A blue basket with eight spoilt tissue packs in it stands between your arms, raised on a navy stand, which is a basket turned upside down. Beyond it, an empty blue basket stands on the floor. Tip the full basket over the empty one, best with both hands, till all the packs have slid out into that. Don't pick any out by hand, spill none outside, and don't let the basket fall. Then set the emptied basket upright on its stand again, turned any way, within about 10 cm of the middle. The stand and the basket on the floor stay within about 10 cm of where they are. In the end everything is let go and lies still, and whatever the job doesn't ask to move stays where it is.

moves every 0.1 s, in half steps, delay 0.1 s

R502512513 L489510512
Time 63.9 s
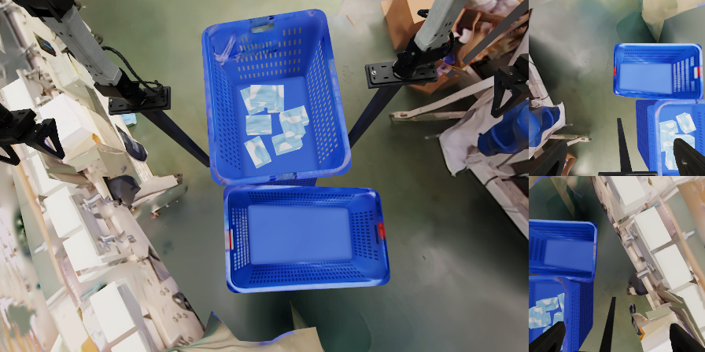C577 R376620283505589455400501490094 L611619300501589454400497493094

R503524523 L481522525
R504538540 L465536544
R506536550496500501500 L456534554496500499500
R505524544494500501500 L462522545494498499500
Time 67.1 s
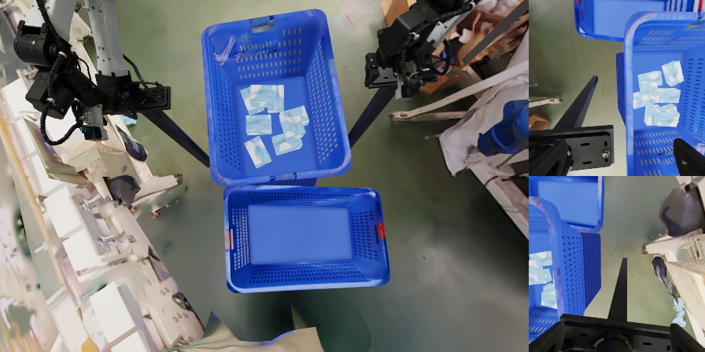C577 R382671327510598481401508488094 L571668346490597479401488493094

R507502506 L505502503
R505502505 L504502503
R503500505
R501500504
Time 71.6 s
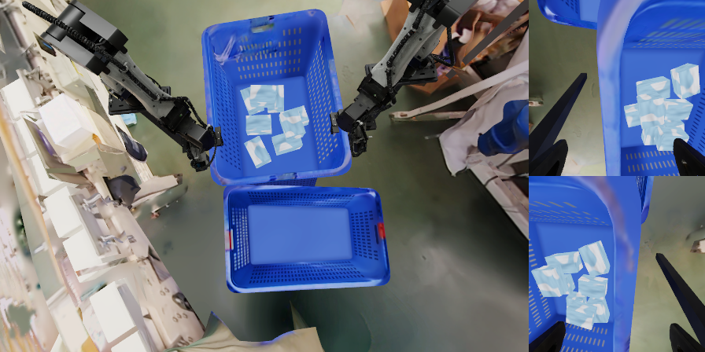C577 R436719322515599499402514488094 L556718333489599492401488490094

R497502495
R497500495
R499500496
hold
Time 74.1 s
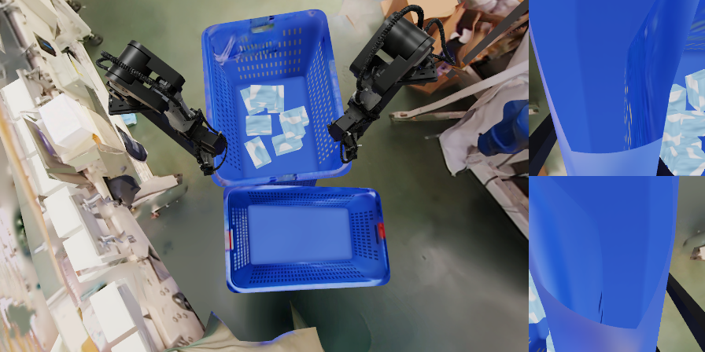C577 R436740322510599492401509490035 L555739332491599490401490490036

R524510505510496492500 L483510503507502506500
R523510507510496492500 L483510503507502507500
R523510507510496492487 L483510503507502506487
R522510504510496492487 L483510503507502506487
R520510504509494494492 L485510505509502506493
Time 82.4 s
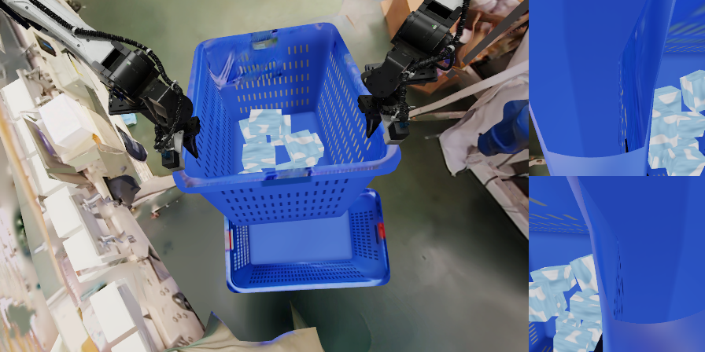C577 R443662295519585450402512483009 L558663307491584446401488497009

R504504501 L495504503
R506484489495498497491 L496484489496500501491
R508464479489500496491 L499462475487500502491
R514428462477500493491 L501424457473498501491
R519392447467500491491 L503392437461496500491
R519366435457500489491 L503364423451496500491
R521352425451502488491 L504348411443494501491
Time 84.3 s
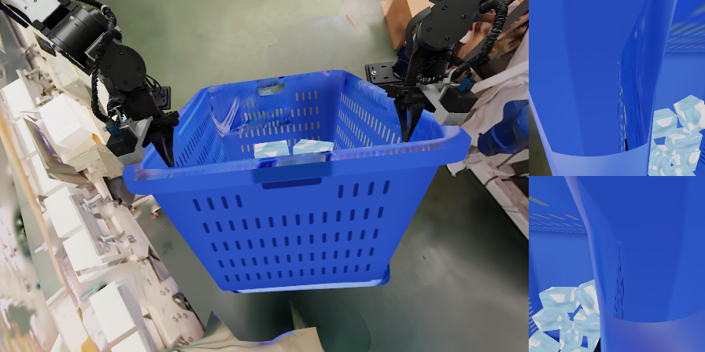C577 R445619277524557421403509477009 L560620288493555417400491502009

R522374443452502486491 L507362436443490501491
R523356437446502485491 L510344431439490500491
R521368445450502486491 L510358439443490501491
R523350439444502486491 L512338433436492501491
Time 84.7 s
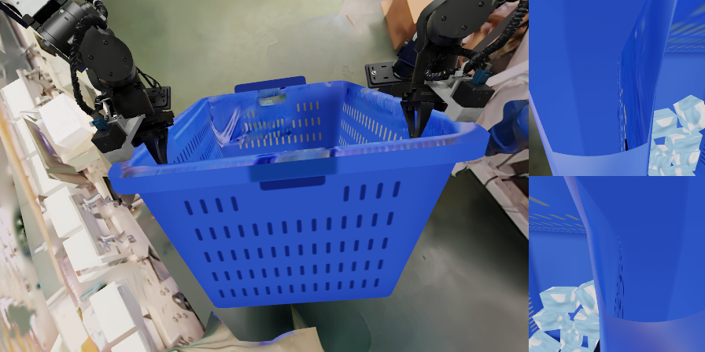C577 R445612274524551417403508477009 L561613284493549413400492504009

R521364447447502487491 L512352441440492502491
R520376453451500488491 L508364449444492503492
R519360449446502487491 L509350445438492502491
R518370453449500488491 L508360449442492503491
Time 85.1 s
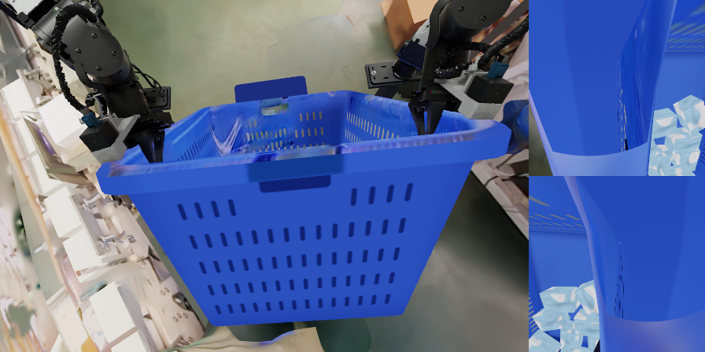C577 R446607271524545414403508476009 L561608281493544410400493504009

R519346447444502486491 L510338441436494501491
R518354451446500487491 L509342447436494501491
R519362457447500487491 L508350453439494500492
R518350453441500488491 L508338449435494499491
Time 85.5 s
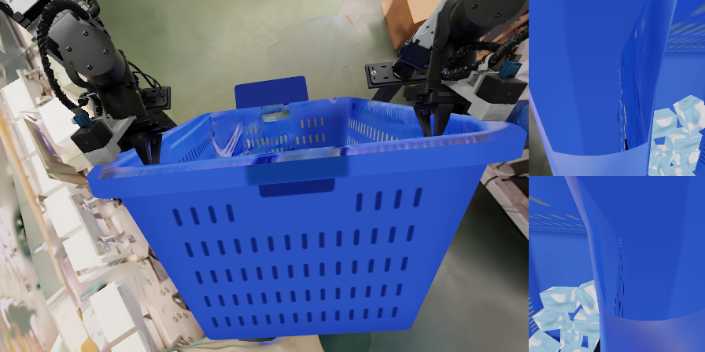C577 R446604268524543413403507476009 L562604278493541409400493505009

R517358457446500487491 L508346453439494500491
R516364460447500487491 L507352456441494500491
R519348455441500488491 L508338451434496501492
R519354459443500488491 L509344455437496499492
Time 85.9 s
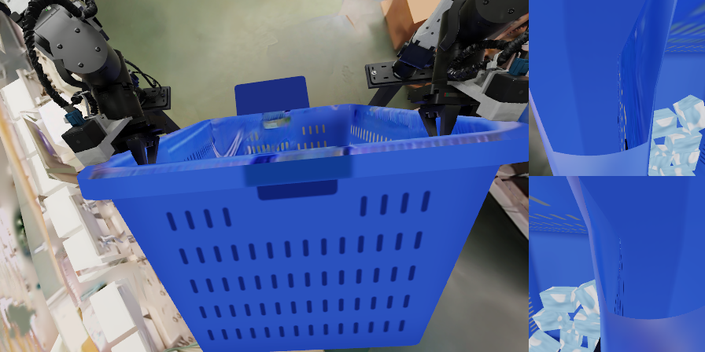C577 R447600266524539411403506476009 L562600275493537408400494506009

R518358461445500489491 L506348458437496499491
R515364466446500487491 L505352466439494500492
R514368470447500487491 L504356472439494500492
R516352460442502486491 L506338458433496499491
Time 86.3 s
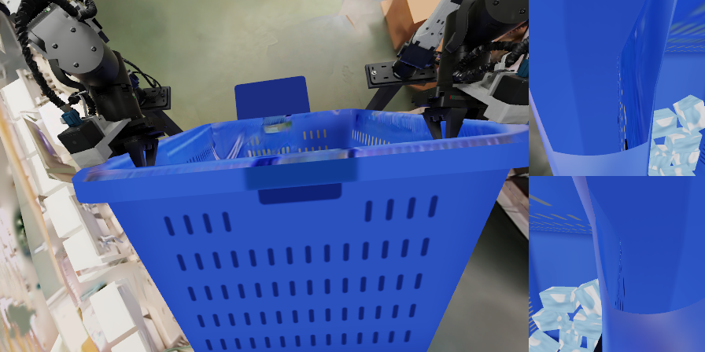C577 R447598264524536410403505476010 L562599273492535407400494506009

R516352460442500486491 L506340458435496499491
R515356464444500484491 L504342462435496499491
R514366472448500483491 L502350472437496499492
R515354464444502484491 L506340462433496501492
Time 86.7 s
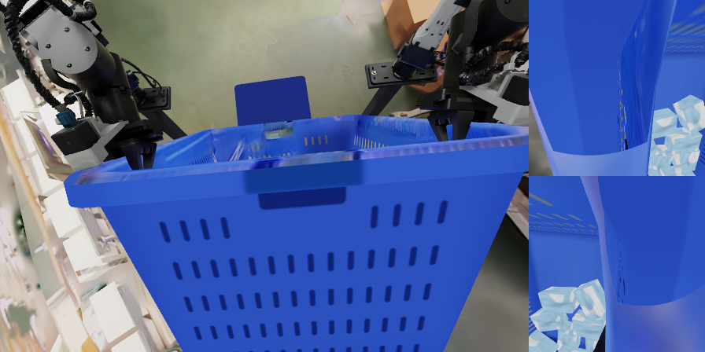C577 R447595262524532409403504476010 L563596270492532406400495506009

R515362466446502483491 L507348465437496499491
R514366470448500483491 L502350468437498499492
R513372476449500481490 L501356476439498500491
R513358468444502483490 L505340464433498501491
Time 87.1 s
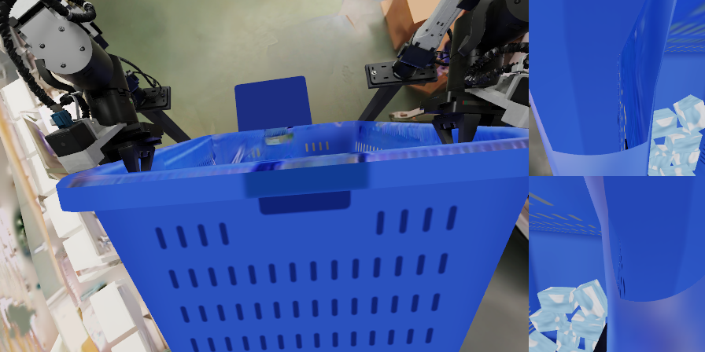C577 R448593260524530408403502476010 L563594268492530405400495507009

R513360468444502483490 L505340466433498501491
R514360470445500481490 L500342469433498501491
R513364478447500481490 L500342480433498501491
R509364484449500481490 L503344486434496501492
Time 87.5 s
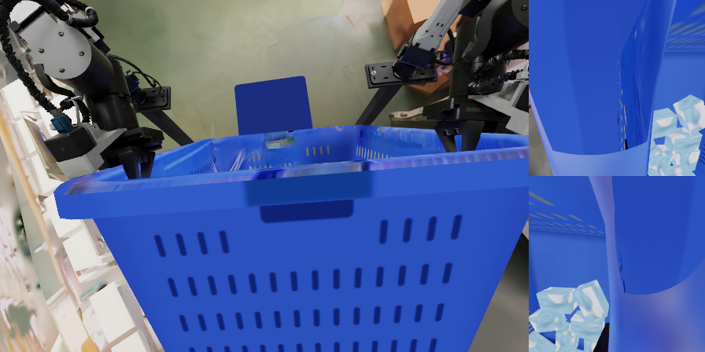C577 R448592258523528407403501476010 L564593266492529405400495507009

R509368486449500479490 L503346486436496501491
R509368486451500480490 L503348486436496501491
R509372486451500480490 L503350486437496499491
R511362474447500479490 L504338472433498501492
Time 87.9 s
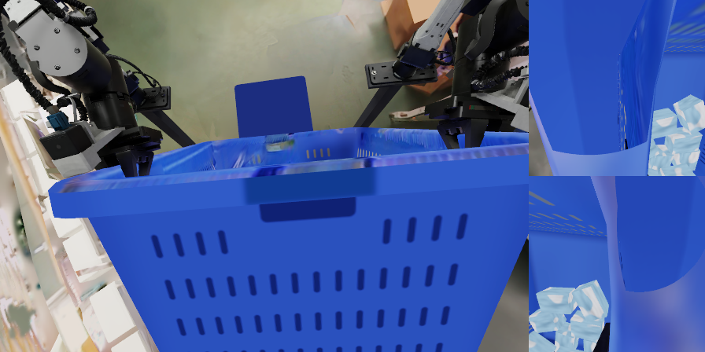C577 R448590257523526406403501476010 L564591265492527404400495507009

R511376476449500479490 L502350472434498501491
R511384474453500478490 L501358467436500503491
R513396476455500479490 L500368471440502504491
R513404478460500477490 L499374473442502504491
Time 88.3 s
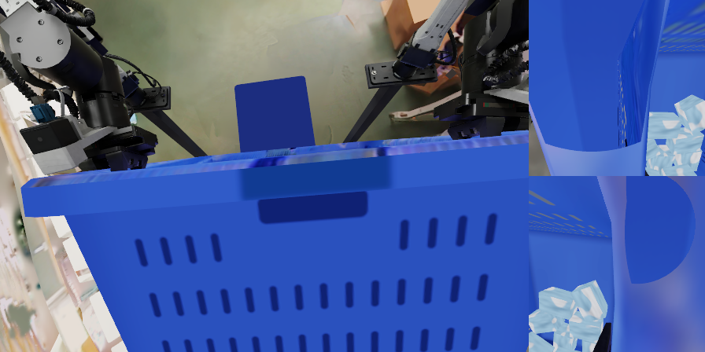C577 R449583254523517404403498477011 L564585262493518402400497507010

R514408480462498478490 L497376475443504507491
R513410488464498476490 L495378483445504507491
R512408490464496476490 L495376485445504509491
R512406490462496476490 L493372484443506509491
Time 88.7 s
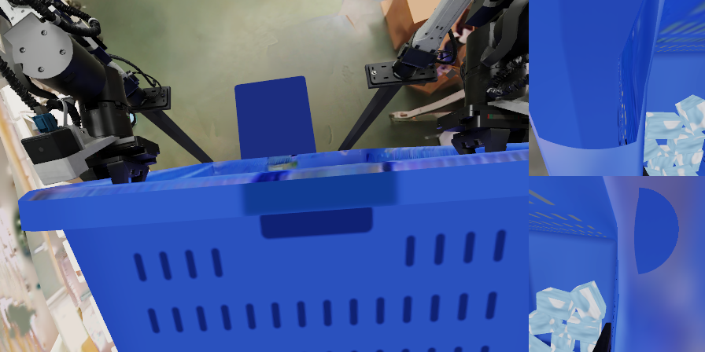C577 R449583251521515403402497478011 L565585258493517402400498507010

R515404487460496476490 L493368482441506510491
R515404487460496474490 L493366484441506510491
R516402491460496474490 L492366490441504510491
R515402497462496474490 L492364498441504510491
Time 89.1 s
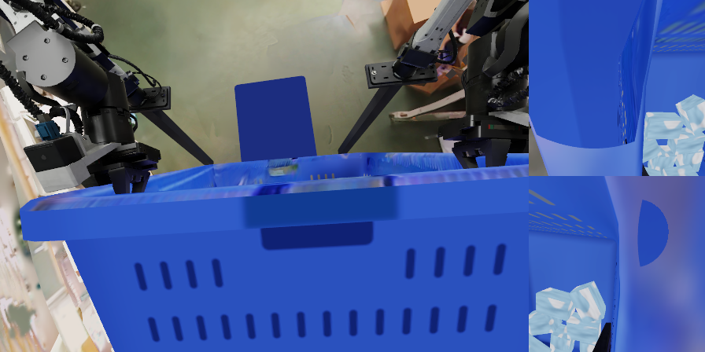C577 R449584249520515403402497479011 L565585256493517402400498507010

R514400501462494474490 L491364502440504512491
R512402500462494474490 L491364504443504511491
R512404502462494474490 L491366504443504511491
R514406503462494474490 L491368504443504511491
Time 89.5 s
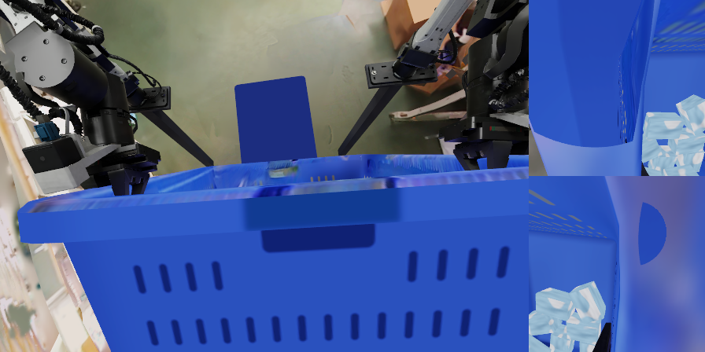C577 R449583248520514403402496479011 L565585255493516402400499507010

R514406503464494474490 L491370504444504513491
R514408503464494474490 L491372504444504513491
R514410503466494475490 L491374504446504514491
R514412503466494475490 L491376504446504514491
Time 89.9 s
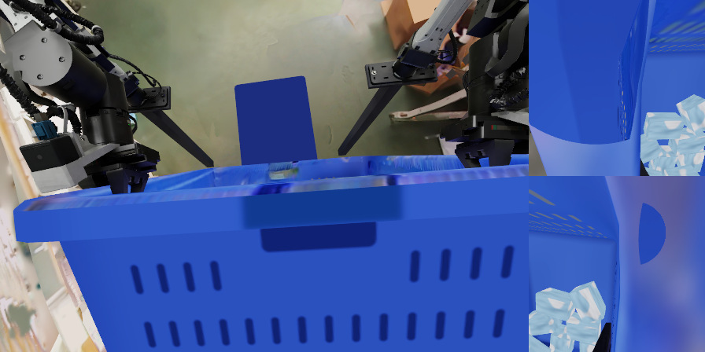C577 R449582248520513403402496479011 L565584255493514401400500507010

R512412502466494475490 L491378504448504514491
R514416503466494475490 L491380504448504514491
R514416503468494475490 L491382504448504514491
R514418503468494475490 L491382504450504514491
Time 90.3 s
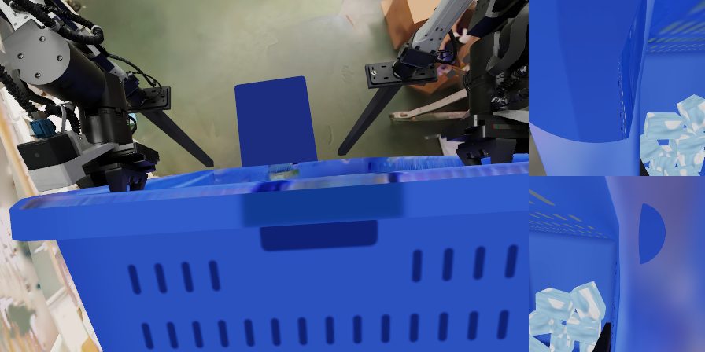C577 R449582248520512403402496479011 L565583255493513401400500507010

R514420503468494475490 L491384504450504514491
R514420503470494476490 L491384504450504514491
R514420503470494476490 L491384504450504514491
R507420504470494476490 L497386505450504514491
R503420505470494476490 L501386504450504514491
R503420505470494476490 L501384504450504514491
R505420505470494476490 L501386504450504514491
R505420505470494476490 L501386504450504514491
R505420505470494476490 L501384504450504514491
R505420505470494476490 L501386504450504514491
R505420505470494476490 L501386504450504514491
R505420505470494476490 L501386504452504515491
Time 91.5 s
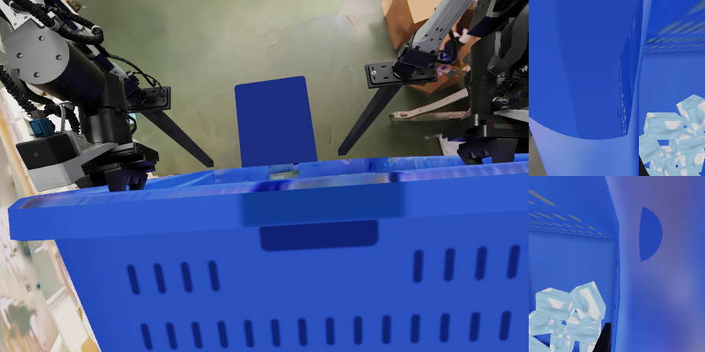C577 R449581248520511403402496479011 L565582255492512401400501508010

R503424505470496476490 L501390506454502517491
R503428505472496476490 L501396506456502517490
R501436504476496477490 L501402506458502516490
R501444504478496477490 L500408508462502517490
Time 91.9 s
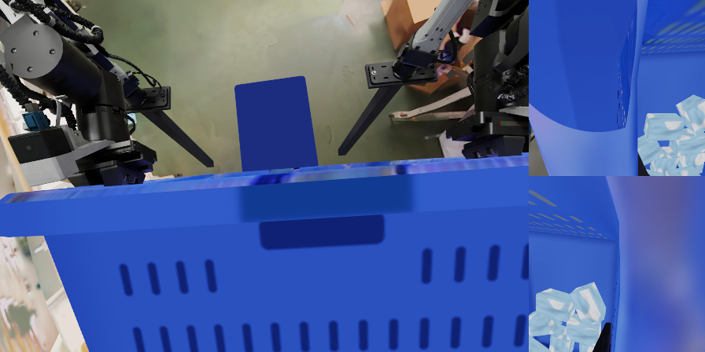C577 R450578248521507402402495479011 L565580254492508401400501508010

R501452504482496476490 L498414508464502517490
R501456506484496476490 L498418508466502516490
R501458506486496479490 L498418508466502516490
R498454508486496479490 L498418508466502516490
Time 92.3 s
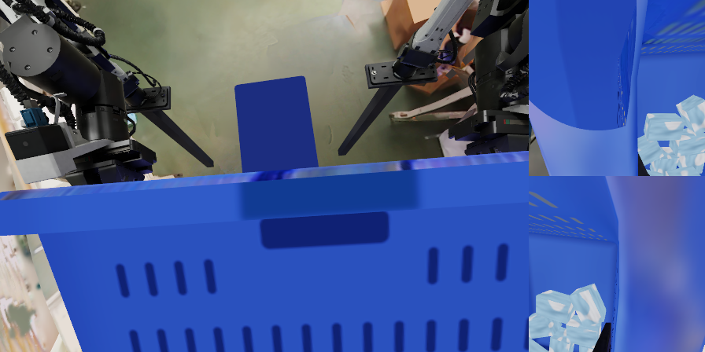C577 R450577247521504402402495479011 L566579254492507401400502508010

R498454508486498479490 L498418508466502516490
R498454508486498479490 L498420508466502518490
R498454508486498479490 L498418508466502518490
R498452508486498479490 L498418508466502518490
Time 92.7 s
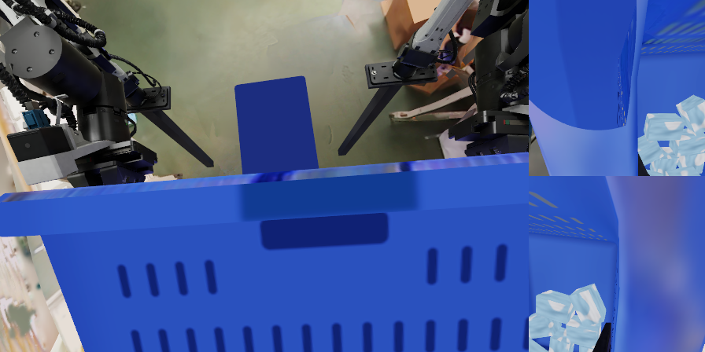C577 R450578247521504402402496479011 L566579254492507401400502508010

R498452508486498479490 L498418508464502517490
R498450508486498481490 L498416508464502517490
R499452506485498483490 L498416508464502517490
R499452506485498483490 L498416508464502515490
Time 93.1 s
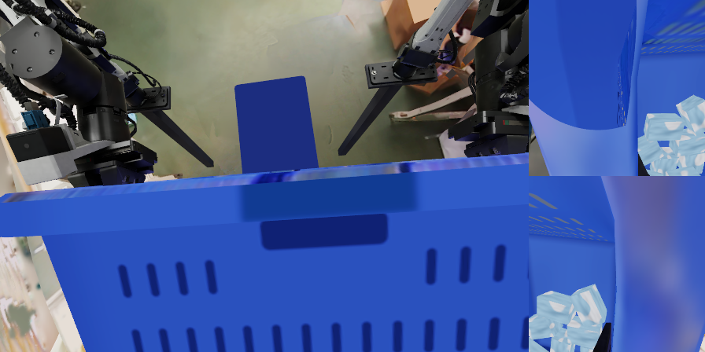C577 R450578247521504402402497478011 L566579254492507401400501508010

R498434500479498481490 L502396498458502516490
R500414492475500483490 L508376491450500516491
R496382479467500481490 L511340478442500515490
R496382479467500481490 L508342479442500515490
R500398480469500483490 L509354484444498515490
R504396468466502485491 L518344481440494514491
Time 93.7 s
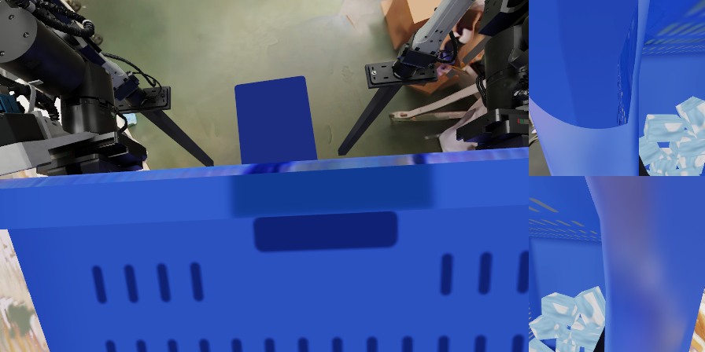C577 R449570248522500403403499478010 L565573252490502401401500510010

R505388448464502485491 L522332464438492512491
R505402448468502485491 L521346466443492511491
R503392447462502484491 L521334466437492510491
R501414464468502485491 L526358485441492510491
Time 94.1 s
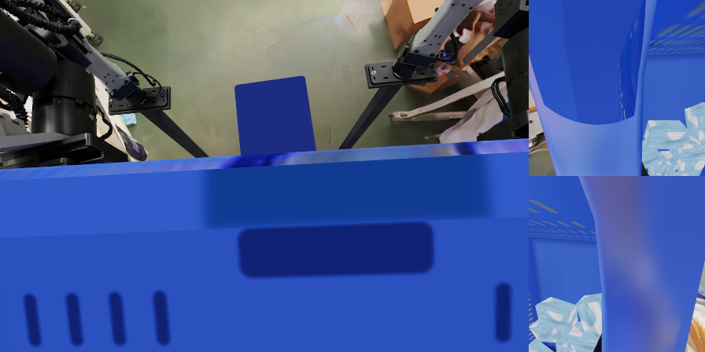C577 R449560243523492403403498478010 L564563247489494401401500511010

R501408453462500484491 L523352478437494510491
R501404447455498483491 L522348474431494510491
R500400439449498479491 L521348466425496509491
R500396441441496480491 L521350466421496508491
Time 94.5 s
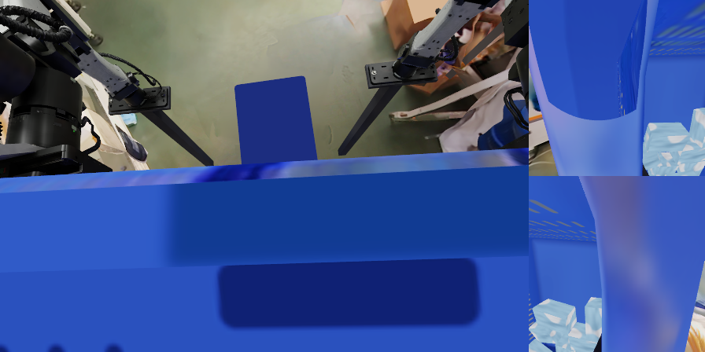C577 R448554237522485404403497478010 L564556241489487401401501511010

R497396454435496479491 L521354478417498508491
R494392468429496477491 L520350490413498507491
R491392492435496479491 L522354515419498508491
R489388514441496480491 L521354535425500509491
